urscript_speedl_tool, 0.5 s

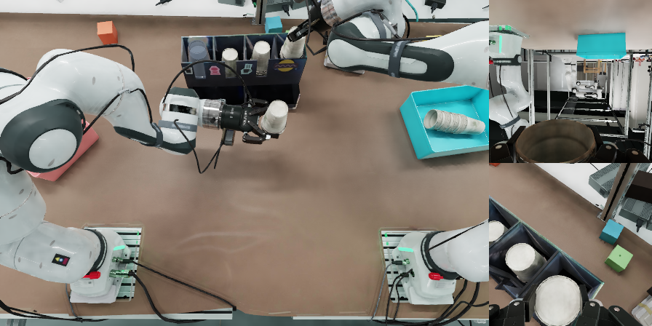R 175 721 670, -35 86 38, 75 1 66, 50. L 118 797 395, 99 0 -15, 15 0 99, 74. Camera 1033, 2 95 32, 100 -2 0

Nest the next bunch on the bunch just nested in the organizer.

speedl(in_tool([-0.013, -0.002, 0.024, -0.02, -0.01, 0.00]), a=5) # right
rq_move(224) # right
speedl(in_tool([0.000, 0.000, 0.000, 0.00, 0.00, 0.00]), a=5) # left
rq_move(157) # left
